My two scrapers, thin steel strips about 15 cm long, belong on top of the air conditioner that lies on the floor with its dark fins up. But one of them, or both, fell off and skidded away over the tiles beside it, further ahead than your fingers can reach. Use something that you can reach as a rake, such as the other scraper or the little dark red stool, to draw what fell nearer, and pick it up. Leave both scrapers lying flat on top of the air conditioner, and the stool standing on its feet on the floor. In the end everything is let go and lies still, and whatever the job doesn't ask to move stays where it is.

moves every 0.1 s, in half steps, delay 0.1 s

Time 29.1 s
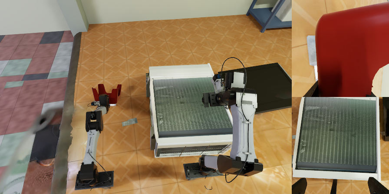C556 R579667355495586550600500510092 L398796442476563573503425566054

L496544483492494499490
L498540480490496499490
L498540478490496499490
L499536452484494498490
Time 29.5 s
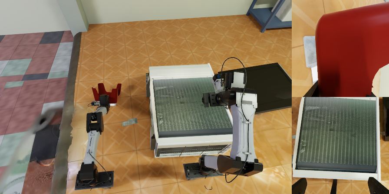C556 R579667355495586550600500510092 L398797444475562574502424564054

L499530428478492500490
L502524402470490499490
L501516390466488499490
L501522408472490499490
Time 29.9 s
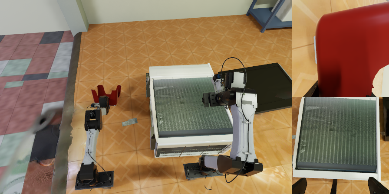C556 R579667355495586550600500510092 L398796436474566571501427568054

L504520406472490499490
L504518398470490499490
L503518410472490499490
L505514408470490499490
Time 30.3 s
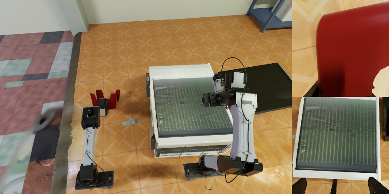C556 R579667355495586550600500510092 L398794425473572564499433574054

L506512398468488499490
L506514406472490499490
L506516404476490500490
L509516394476490498490
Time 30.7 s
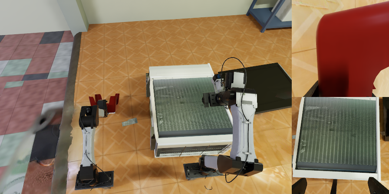C556 R579667355495586550600500510092 L398793415471577557497440580054

L508518404478490498490
L508518404482490498490
L509520396486490499490
L508522404486490499490
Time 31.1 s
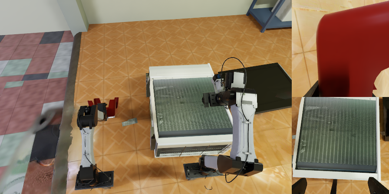C556 R579667355495586550600500510092 L398792404470580552495444582054

L508520402486490499490
L509518394486490499490
L508518404486492499490
L508516406486492499490
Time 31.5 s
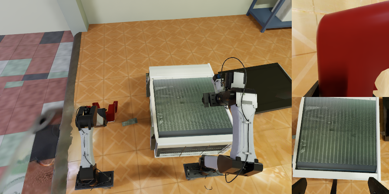C556 R579667355495586550600500510092 L398793392468580551492444583054

L508516404488492499490
L509514394488492499490
L507514392488490499490
L507512394488490499490
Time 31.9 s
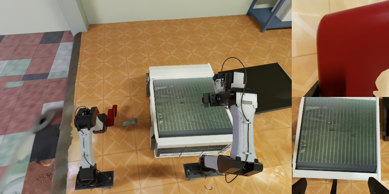C556 R579667355495586550600500510092 L399793380467580550491445583054

L507510396488490499490
L506510400488490499490
L506508406490492499490
L505502416490492499490
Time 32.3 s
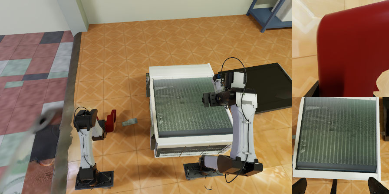C556 R579667355495586550600500510092 L399793367466581548488445583053

L504494424490492499490
L500464456492492499490
L497434488494494499490
L494416521496498500490
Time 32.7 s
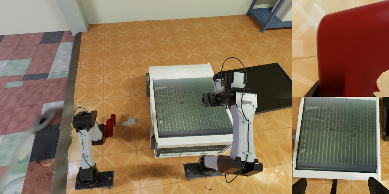C556 R579667355495586550600500510092 L400792357466584542487451586053

L490402555502500502490
L486402579500506504490
L482404595495512506490
L479402606493516507490
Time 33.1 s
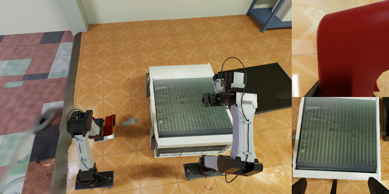C556 R579667355495586550600500510092 L400782359468589533487462591053

L479396608491518509490
L478392612491520509490
L478388612489522509490
L481416587499516508490
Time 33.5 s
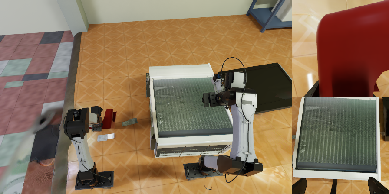C556 R579667355495586550600500510092 L398772371470593522497476597053

L486448559507510507490
L492482521506504505490
L495494508
L495500506
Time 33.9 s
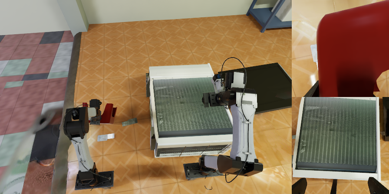C556 R579667355495586550600500510092 L397766379470592524503475597053

L496504498
L497506492
L497506490
L497506490
